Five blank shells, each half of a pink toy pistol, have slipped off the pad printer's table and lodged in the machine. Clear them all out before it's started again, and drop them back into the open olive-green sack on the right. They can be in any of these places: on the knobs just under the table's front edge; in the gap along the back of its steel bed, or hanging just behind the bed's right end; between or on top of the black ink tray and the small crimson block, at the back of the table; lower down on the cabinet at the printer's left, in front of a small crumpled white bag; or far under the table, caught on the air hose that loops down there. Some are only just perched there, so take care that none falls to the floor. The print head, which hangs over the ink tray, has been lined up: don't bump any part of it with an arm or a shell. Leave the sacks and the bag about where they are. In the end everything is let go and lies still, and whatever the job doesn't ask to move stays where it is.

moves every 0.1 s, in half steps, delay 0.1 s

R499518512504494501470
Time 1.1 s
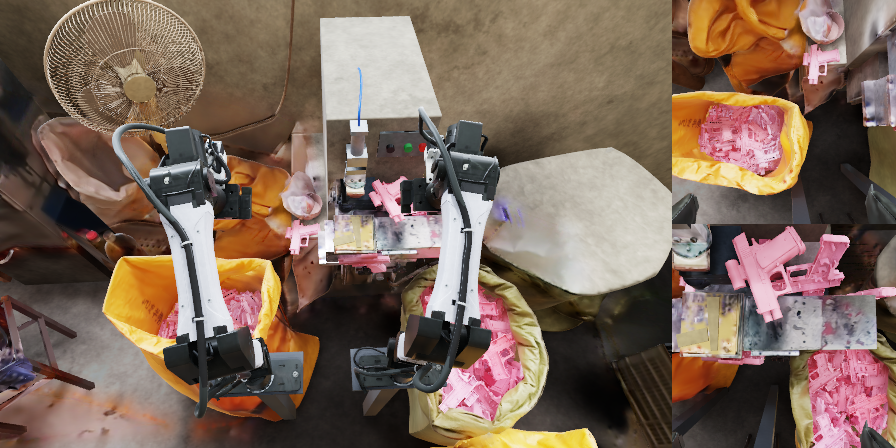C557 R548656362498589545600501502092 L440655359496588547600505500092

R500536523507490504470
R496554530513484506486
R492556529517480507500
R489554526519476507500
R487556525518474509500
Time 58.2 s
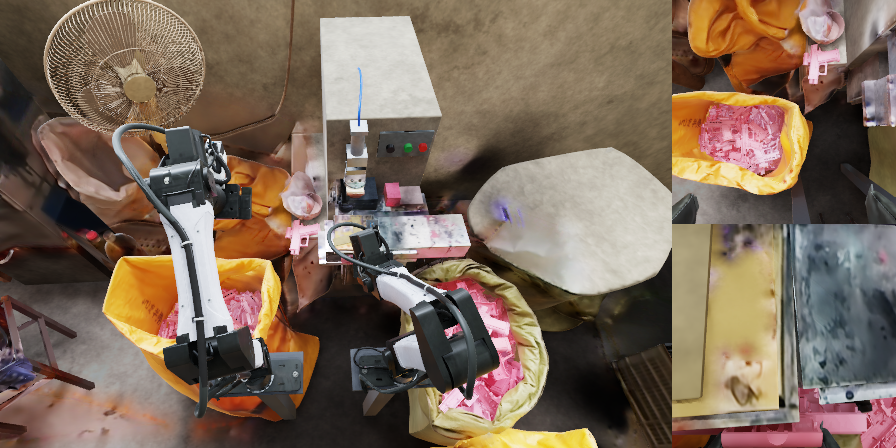C557 R526722363511578561599489496045 L440655359496588547600505500092

R509500496
R507502496
R507500496
R507502496
R507500496
R507500496
R507500498
R504500499
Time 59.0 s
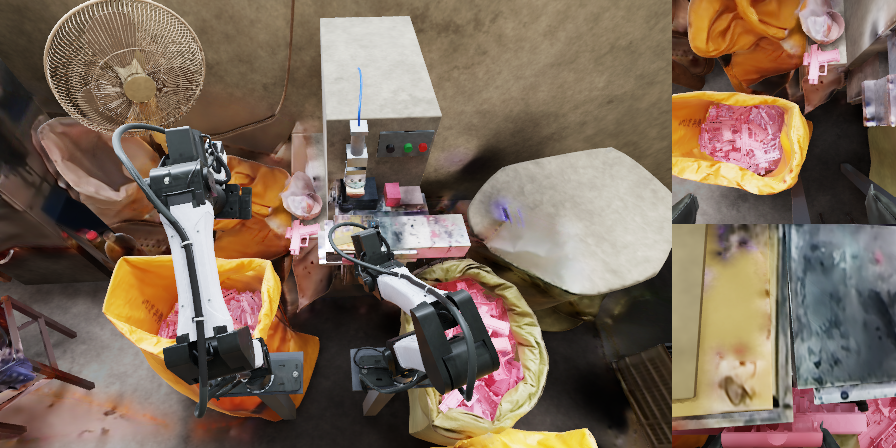C557 R527722363512578561599489496045 L440655359496588547600505500092

hold
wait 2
R500500492
R502500486
R498494483
R497492482
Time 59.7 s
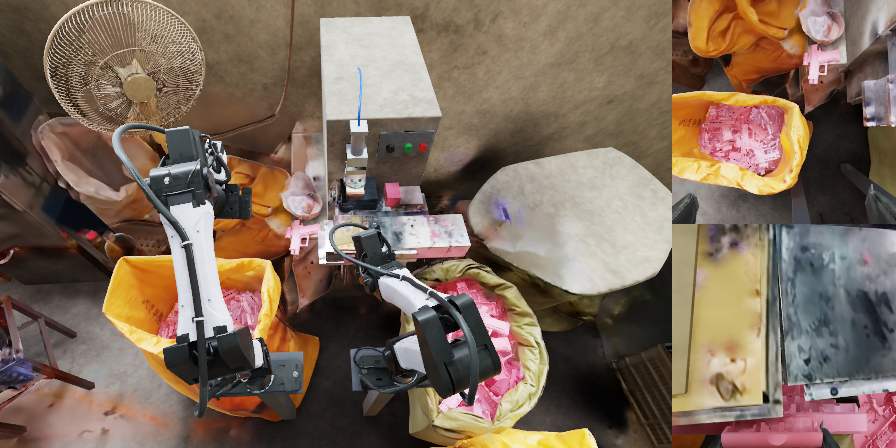C557 R528721362513577562599487495045 L440655359496588547600505500092

R494488486
R494484490
R493478494500500500490
R493474496
R491466494502502494490
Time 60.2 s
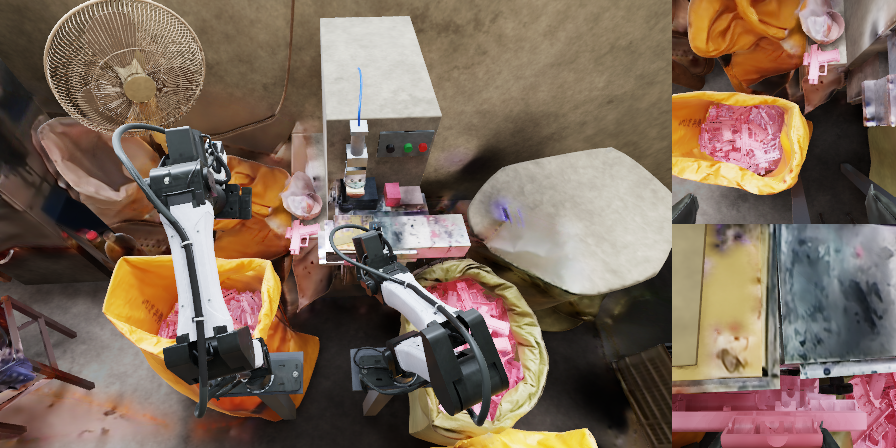C557 R528719359512578561599488496044 L440655359496588547600505500092

R490460491504502493490
R499452479497504495490
R505440474494506500490
R515432490493510511490
R525438499491512518490
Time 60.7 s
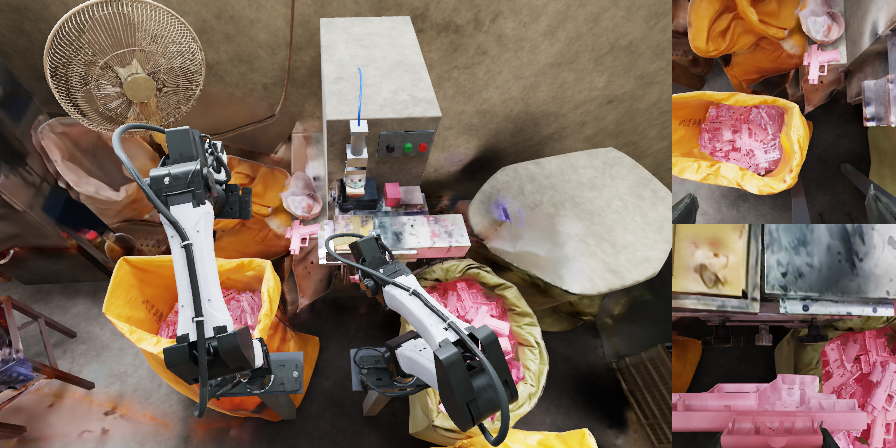C557 R531716348521585548597477500044 L440655359496588547600505500092

R540468505486512519490
R542486514486508519490
R542498522489504516490
R545504527490502514490
R546506529492500514490
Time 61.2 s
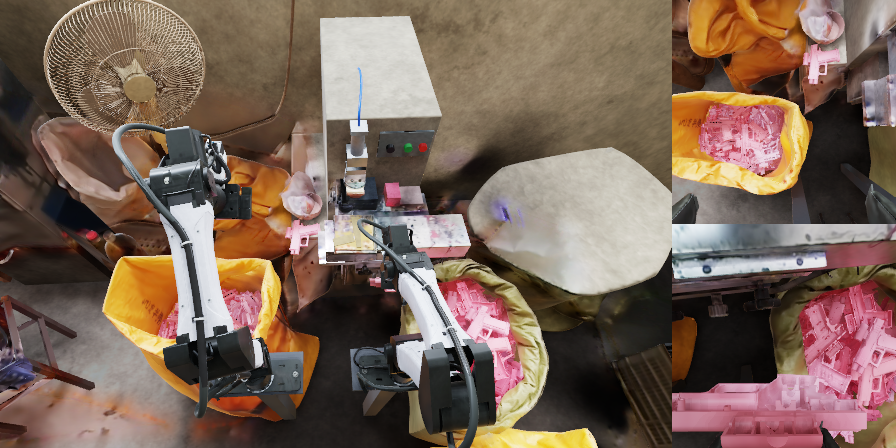C557 R545716344523593530597480488044 L440655359496588547600505500092

R551502535494500513490
R554498538496500514490
R558498537497502512490
R563496534497502512490
R566496531497502512490
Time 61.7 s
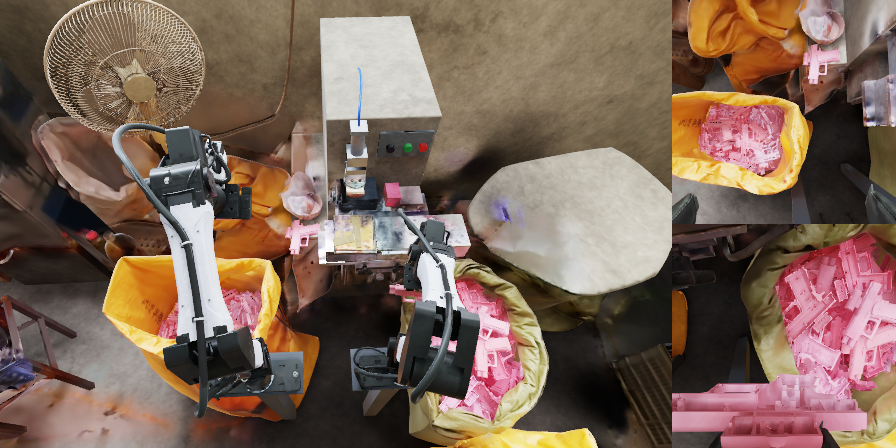C557 R559721341520597513597483482045 L440655359496588547600505500092

R569496527497500512490
R571500521497500512490
R572502516497500510490
R573504514498500508490
R575508514500500508490
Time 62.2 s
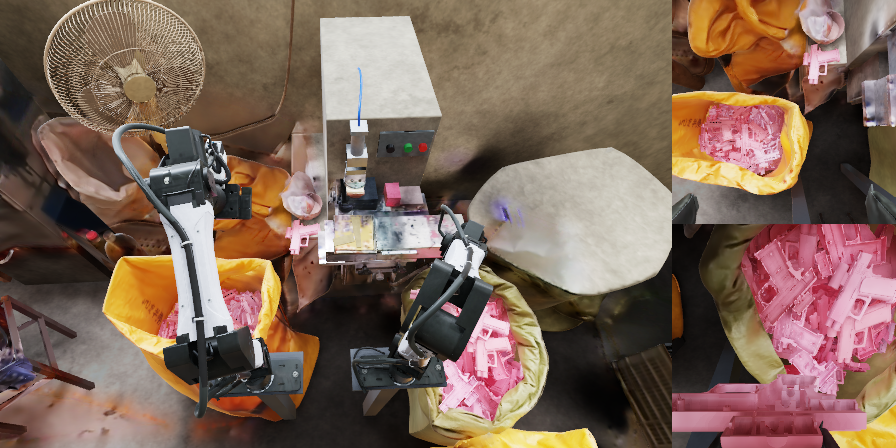C557 R574724338514599500596487477045 L440655359496588547600505500092

R577512513500502506490
R579516513500502506490
R581518516498502506490
R583524521499500504490
R585528523497500503490
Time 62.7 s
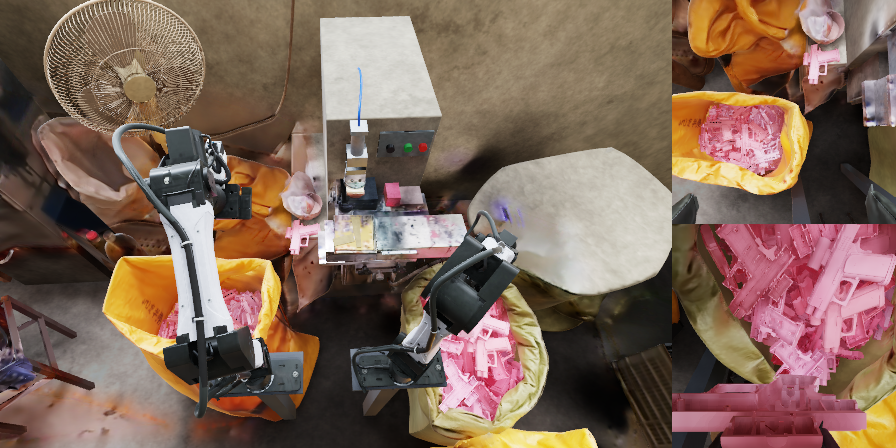C557 R588730334507599491596491473045 L440655359496588547600505500092

R579538528495500505490
R580544534491500502490
R565552543487498501490
R554556546487496501490
R539540540492498498490
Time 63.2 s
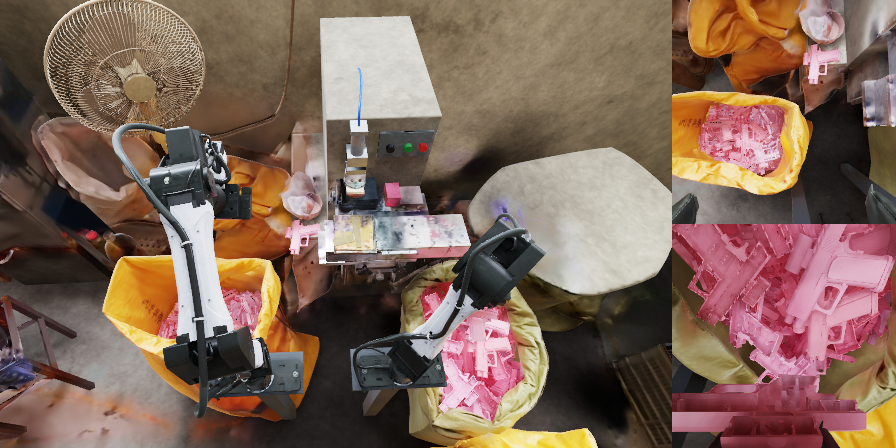C557 R600740336501598480596494473045 L440655359496588547600505500092

R528536541495498496490
R521532545495496495490
R518538548495496495490
R514532541
R512526539499500496490
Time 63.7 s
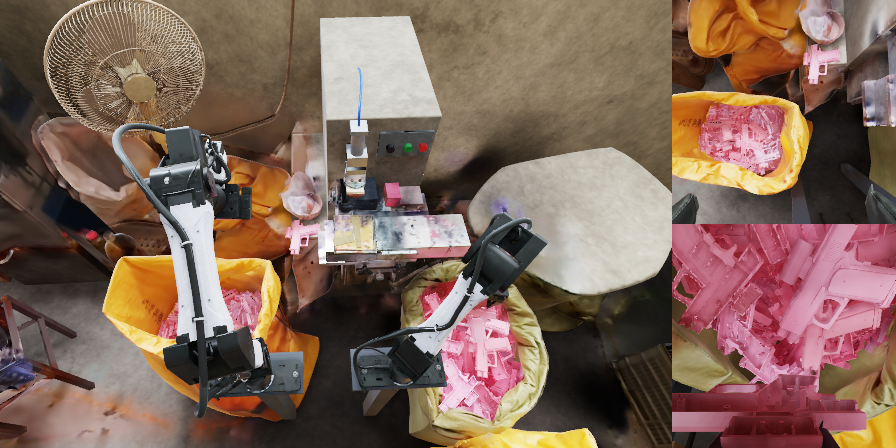C557 R603748340500596472597494478045 L440655359496588547600505500092

R512522539
R512522539502502494490
R509522536502502494490
R511520536502502494490
R511520536
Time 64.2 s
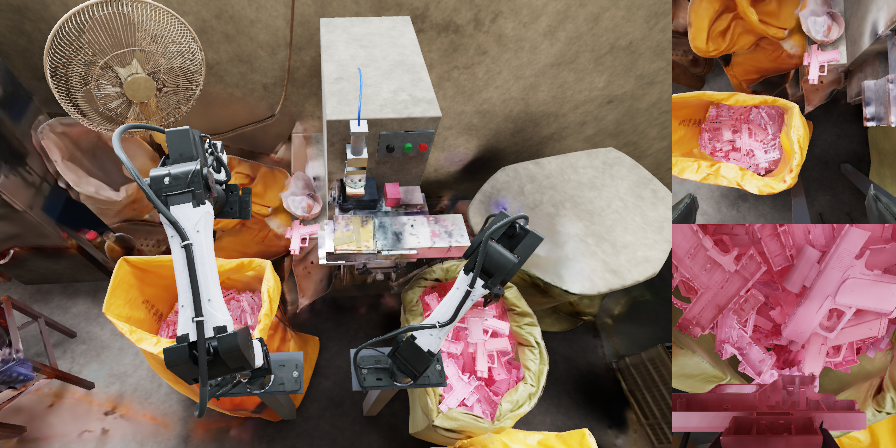C557 R602752341500595468598493480045 L440655359496588547600505500092

R511518536502502494490
R510514532504502495490
R510510530505504495490
R511506528505504495490
R511506528505504495490
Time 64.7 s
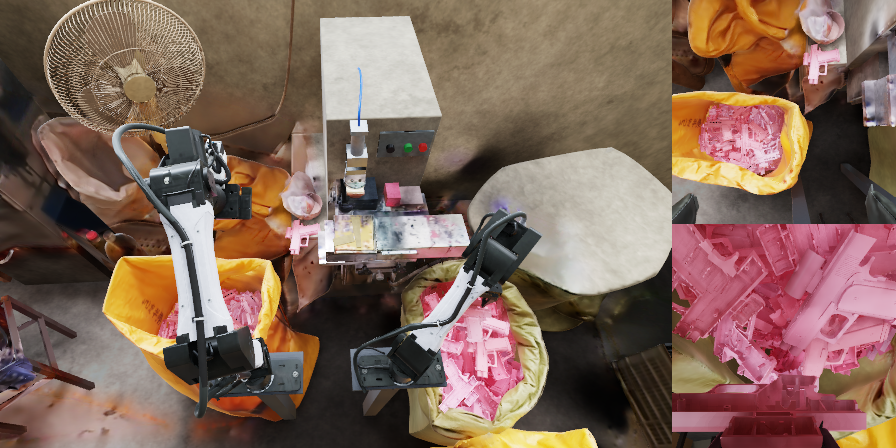C557 R602754342500594466598493481045 L440655359496588547600505500092

R511506528505504495490
R511508528505504495490
R506506522505504495490
R504504516
R504502509
R504502507
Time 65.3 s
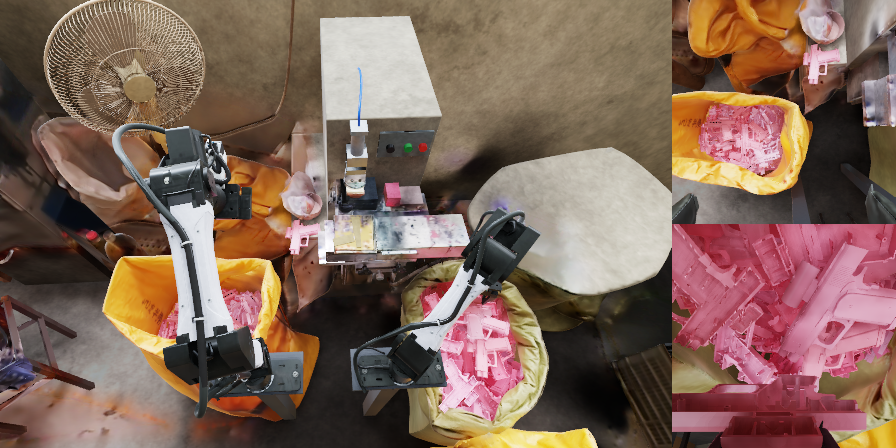C557 R603755345501594467598492480045 L440655359496588547600505500092

R502502507
R499502504
R499502502501498502526
R498500501501498502526
R498500499499498502521
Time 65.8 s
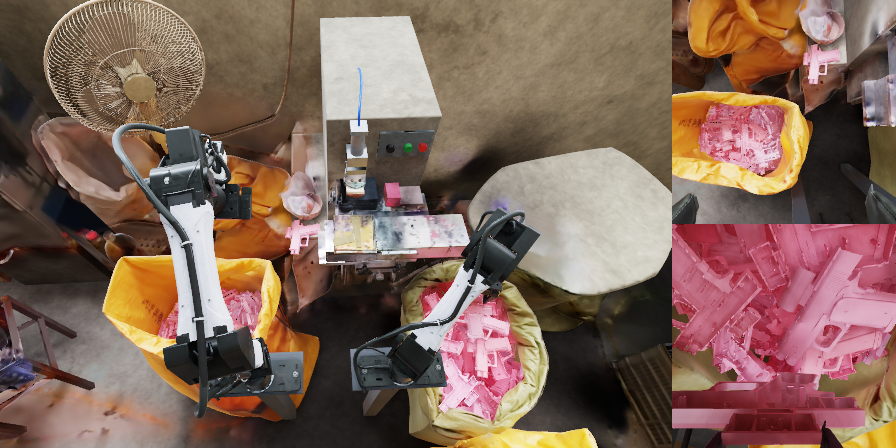C557 R604755345502595468597491479058 L440655359496588547600505500092

hold
hold
hold
hold
hold
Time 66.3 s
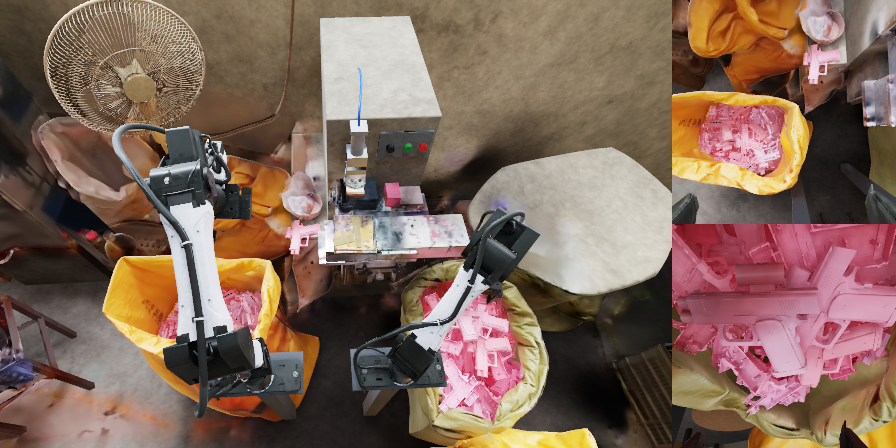C557 R604755345502595468597491479069 L440655359496588547600505500092

hold
hold
R513482483504508493500 L503518513498500499470
R525464461508516488500 L503536528494502498470
R528448441511522482500 L505554535490502497487
R538430430512528478500 L508566538486502496500
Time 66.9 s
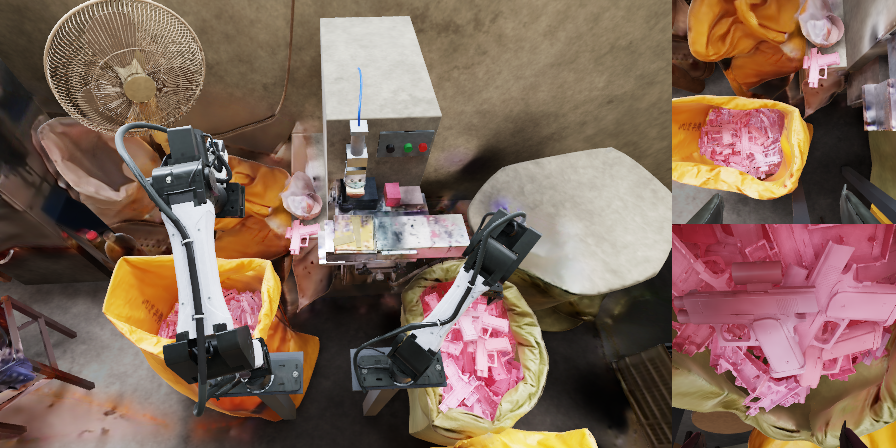C557 R604754343503595469597490477069 L440656362496588547600505499062

R535432439510524478500 L508560531488500497500
R530436438508524477500 L509558529488500499500
R526440428506526477500 L509560529490500499500
R525444430506524479500 L509558527490500499500
R528440429506526477500 L509564527488500499500
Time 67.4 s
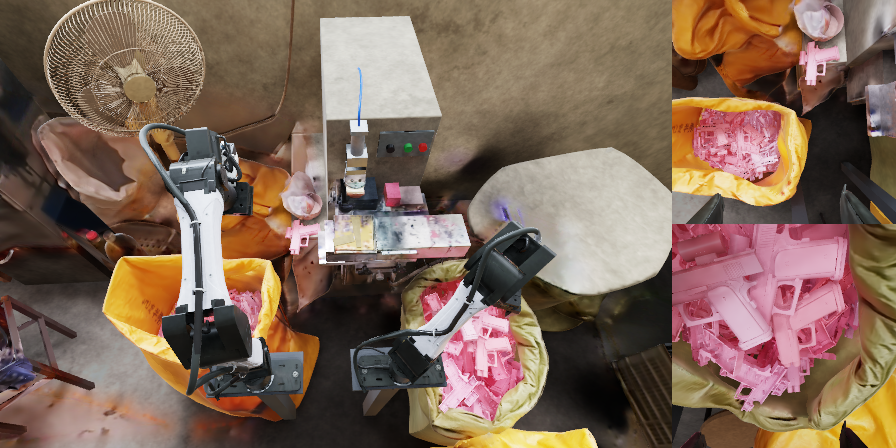C557 R611744332510597477591482462069 L441667369498590543600504497062

R527440424507528475500 L509566529488500499500
R521446431504524478500 L508560525488500499500
R520444429504526476500 L508564525488498499500
R519444424505526474500 L511564528490498497500
R515450431504524478500 L509560521490500497500
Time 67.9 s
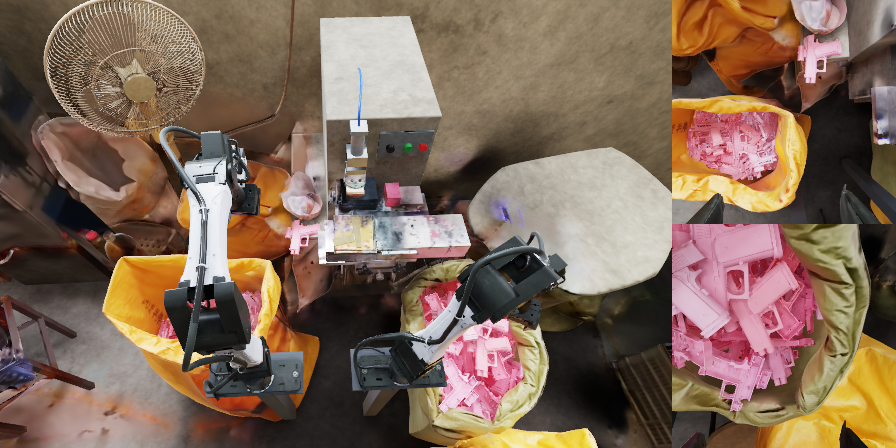C557 R616735322519596481581474448069 L443677375498592539600504496062

R515448429504526476500 L511564522488500499500
R514448425504526476500 L512566526490500499500
R509454430503524480500 L511562522490500499500
R511450428504524478500 L510568517488500499500
R508450425506526477500 L511568522490500499500
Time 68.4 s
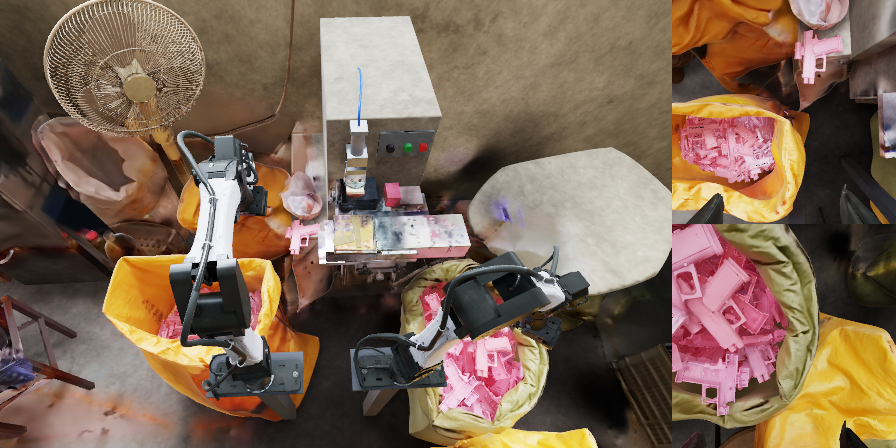C557 R621727310529594483569467435069 L444687381499594535600503495062

R504458433506522479500 L512562518492500500500
R504454433506522477500 L510568515490500499500
R503454430506522477500 L511570520490498499500
R498460437505520481500 L510564515490498499500
R499458442507520481500 L513574514488500499500
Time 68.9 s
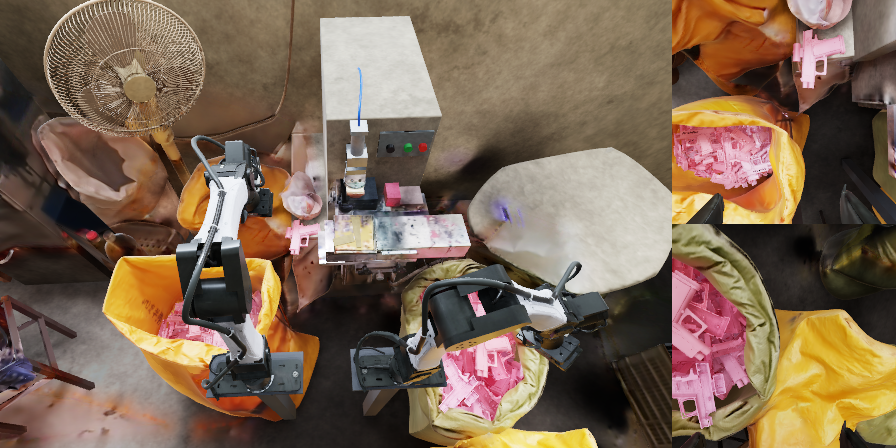C557 R625718298541590482552461424069 L446698387499594533600503494062

R498460439510520480500 L513578520490500499500
R494470453506516485500 L515590523490500499500
R490484475505508491500 L518598519485500500500
R488496492 L516596517485500500500
R486500492 L516594519489500501500
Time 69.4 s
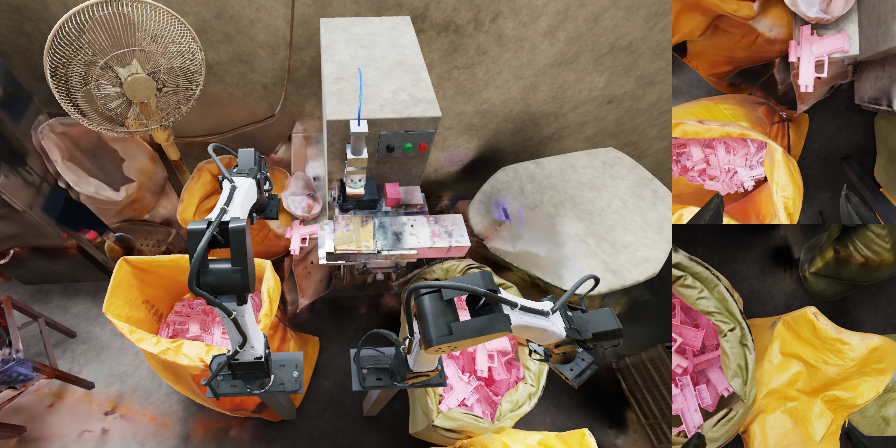C557 R627712290547586481541459418069 L449712393500596529600502493062

R486500490 L516592519492500500500
R486498490 L517594515490500499500
R491496494 L518598511488500499500
R497496497 L518598511490500499500
L517594513492500500500
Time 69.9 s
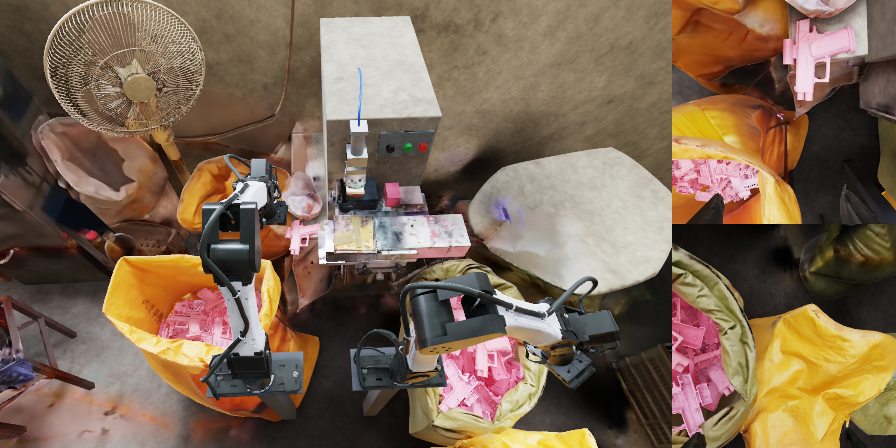C557 R625712289548586481540460418069 L452729399500596526600502491062

L517592515492500500500
L517592515491500502500
L518588519
L517580528
L516576531
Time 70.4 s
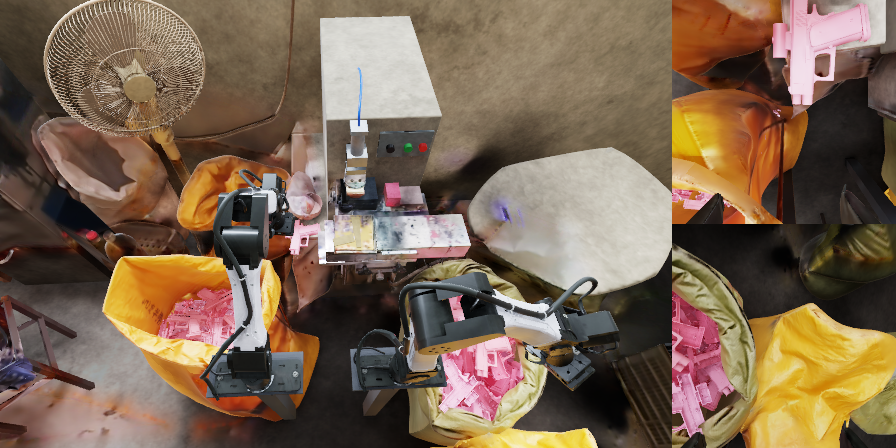C557 R625712289548586481540460418069 L455748401501598521600502490062

L516578531500500500500
L517580528
L518582526
L518580526
L514556518
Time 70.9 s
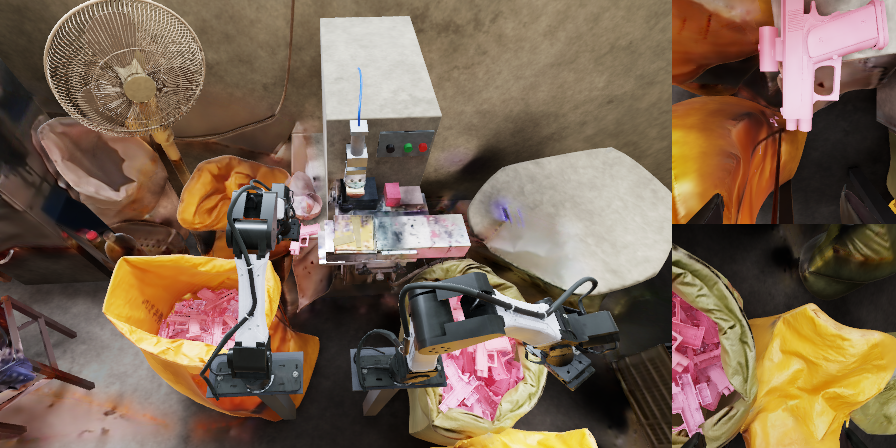C557 R625712289548586481540460418069 L458764406501598521599501489062

L510548515
L509542519
L511546522
L509544511
L510538509
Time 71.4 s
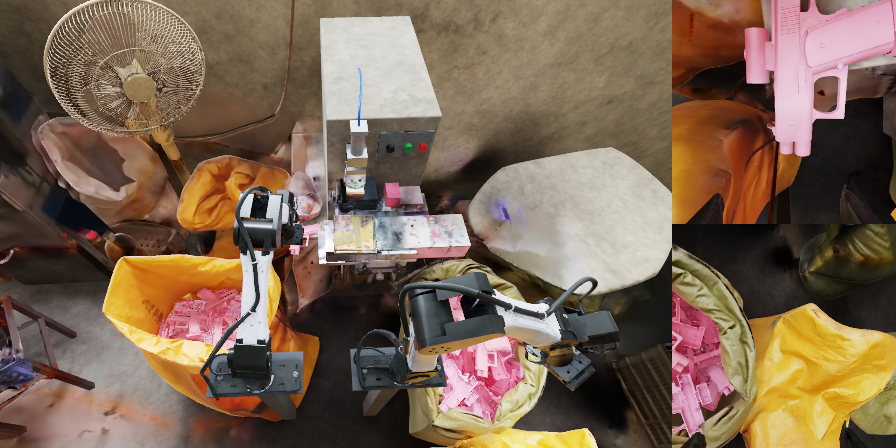C557 R625712289548586481540460418069 L459774408501598521599501490062

L508530510
L507526512
L507526512502500501500
L506526510
L506526508
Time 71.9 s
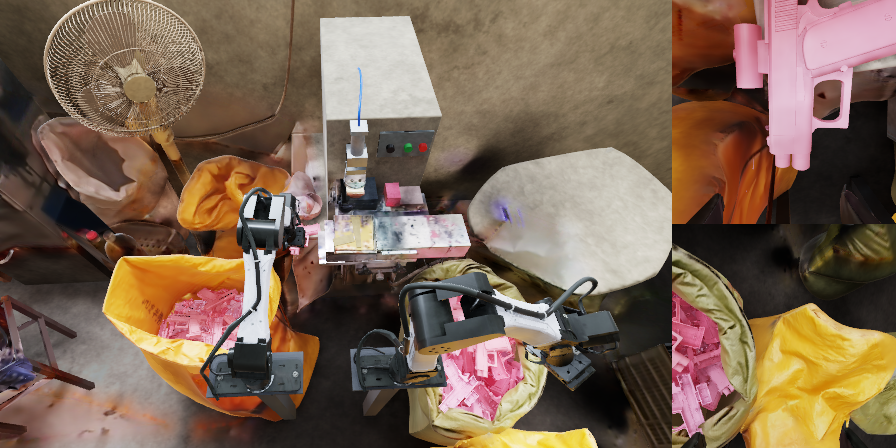C557 R625712289548586481540460418069 L460778408501598521599501490062

L506526508
L506520508
L507514506
L506510508
L504510507
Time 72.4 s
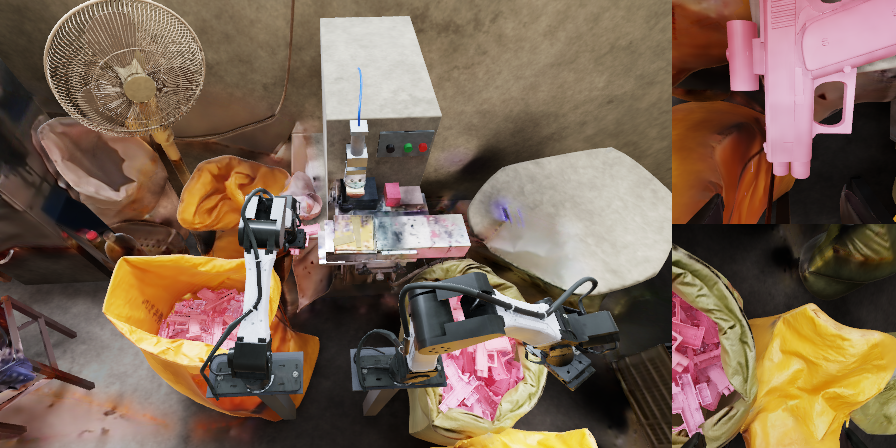C557 R625712289548586481540460418069 L461781409501598521599501489062

L504510507
L505510505
L503508503
L501506502
hold
hold
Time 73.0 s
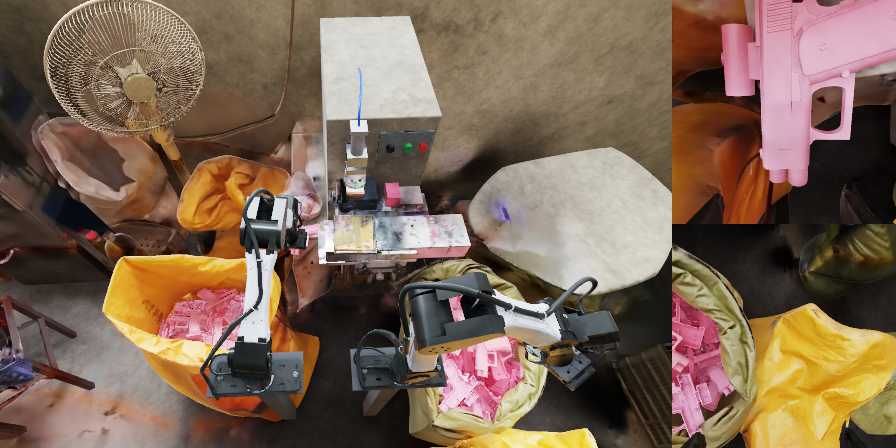C557 R625712289548586481540460418069 L461782409501598521599502489062

hold
hold
L500514500
L502528501501498498500
L502538501
L502538499
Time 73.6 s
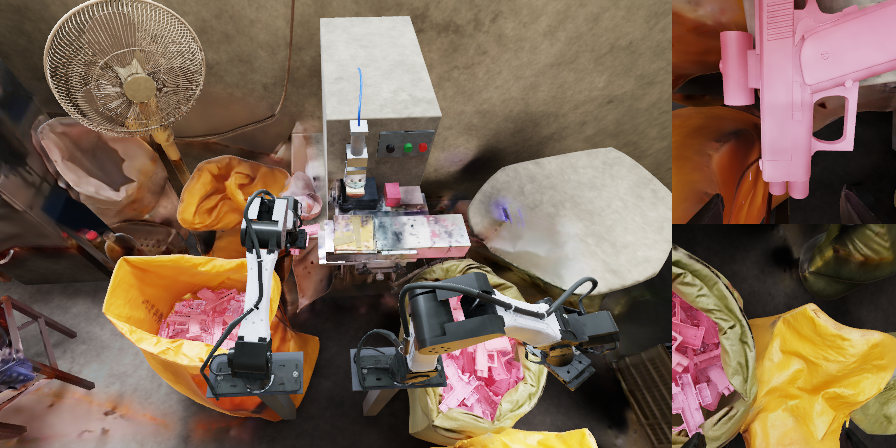C557 R625712289548586481540460418069 L461785410501597522599502490062

L504530501501498498500
L505520505
L505516505
L505516505
L503516503
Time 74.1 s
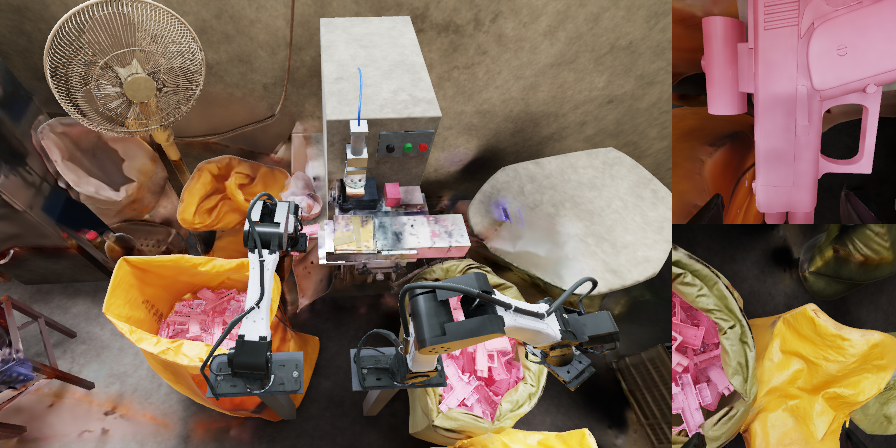C557 R625712289548586481540460418069 L461791411501597523600501491062

L503516503
L504514501
L504508501
L502504501
hold
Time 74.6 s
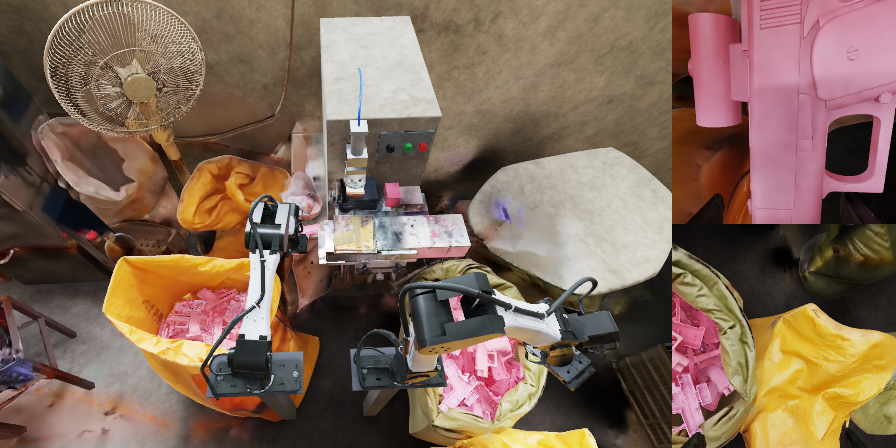C557 R625712289548586481540460418069 L461793411501597523600501491062

hold
hold
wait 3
L502500499498500499460
L502500499498500499460
L502500499498500499460
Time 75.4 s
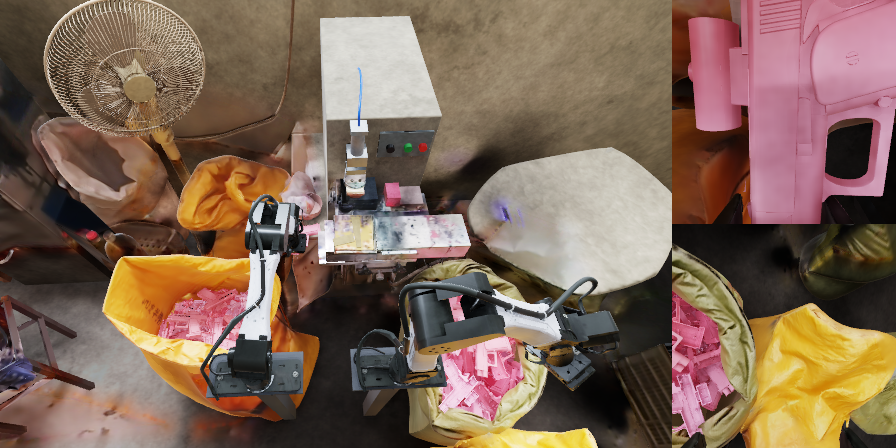C557 R625712289548586481540460418069 L461793412501597523600501491037

L501500496498500499467
L501500496498500499467
L501500496498500499467
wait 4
L500486492
L501474482
L501454465
L499436458498498499490
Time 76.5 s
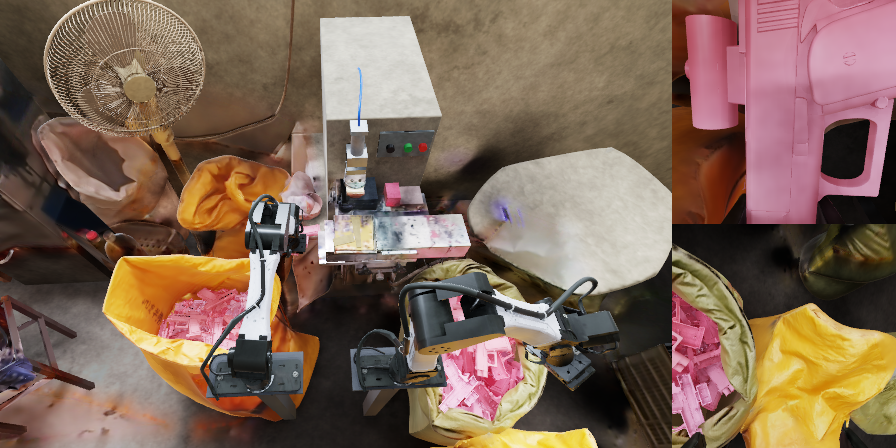C557 R625712289548586481540460418069 L462793409501598521600501491034

L506398464499496496490
L511364474500494492490
L519344470499494487490
L525346463498494483490
L526376443497494481490
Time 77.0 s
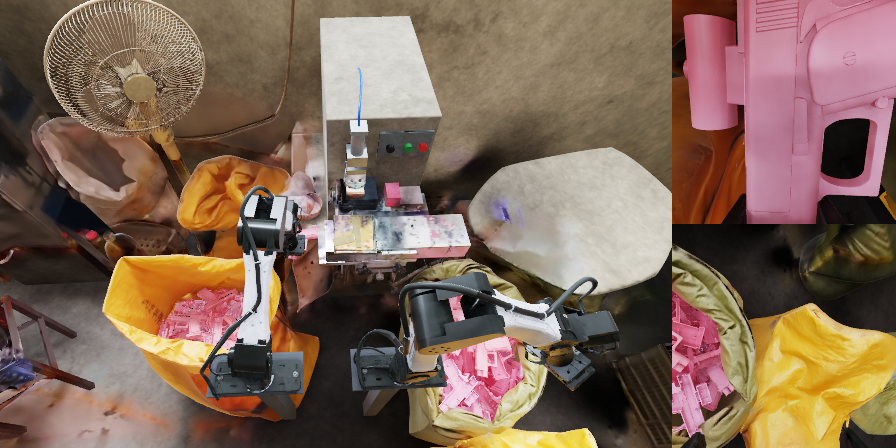C557 R625712289548586481540460418069 L462776398502599513600498494034

L526406428495494480490
L527434418493496479490
L527450418495496480490
L527460418497498481490
L527468418497498481490
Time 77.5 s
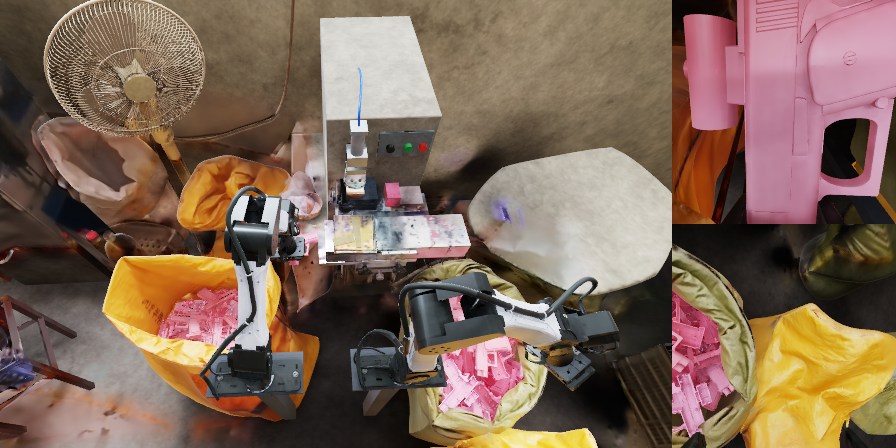C557 R625712289548586481540460418069 L466762382512599506599488498034

L527474424499500481490
L527478424501500480490
L526482422501502480490
L526484420501502482490
L528488421501504482490
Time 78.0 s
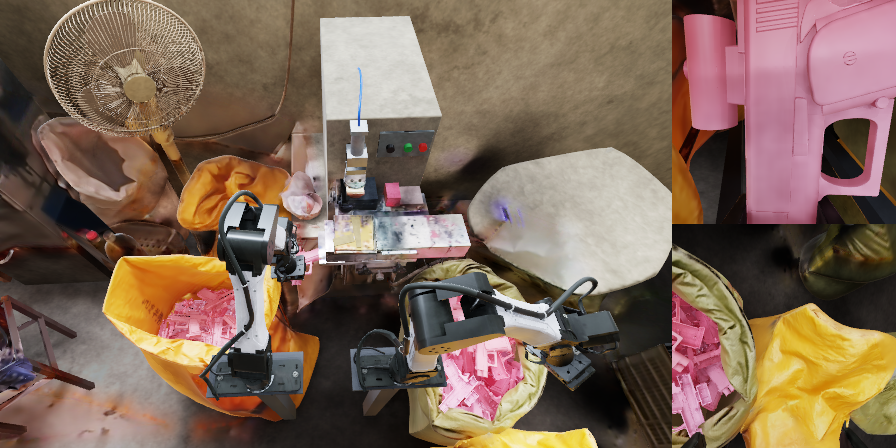C557 R625712289548586481540460418069 L470761364521598502598479499034

L530488421503504482490
L530490421503504482490
L530490419501506482490
L532488420501508482490
L537488419501510482490
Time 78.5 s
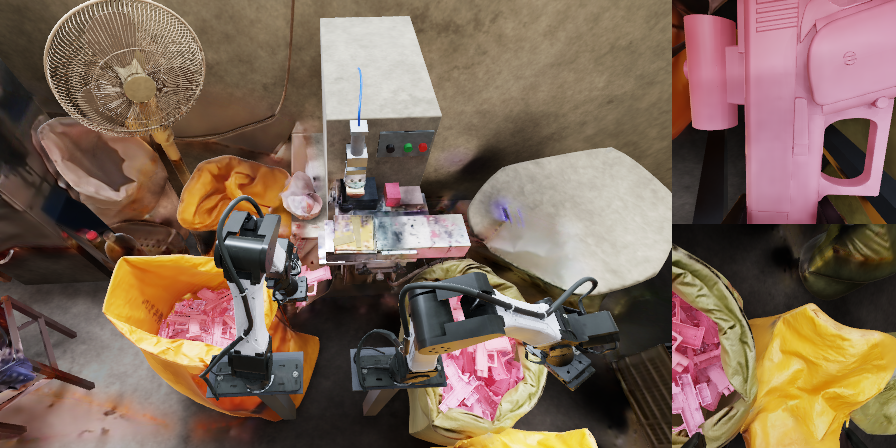C557 R625712289548586481540460418069 L474763347529596499596471496034

L544486423503514482490
L550488424501516482490
L560486433500520484490
L566486439500522484490
L575488452502522484490
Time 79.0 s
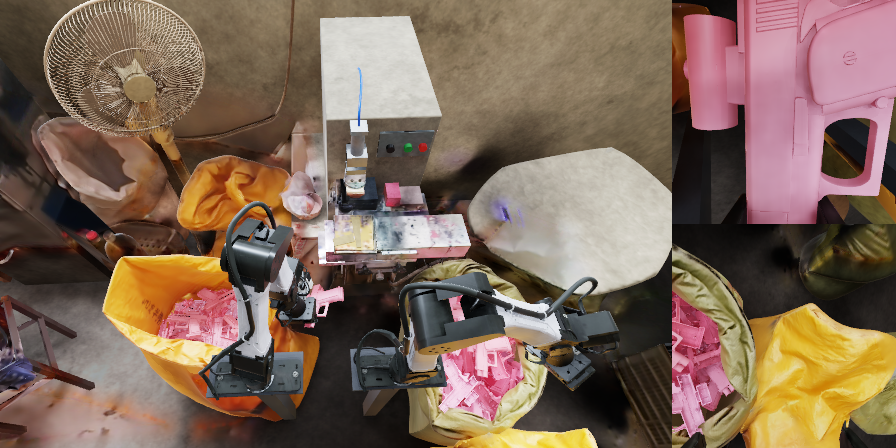C557 R625712289548586481540460418069 L483763333535593494592464485034

L579490460500522484490
L580492464498522485490
L580496466495520488490
L584498475495520486490
L589498485498518485490
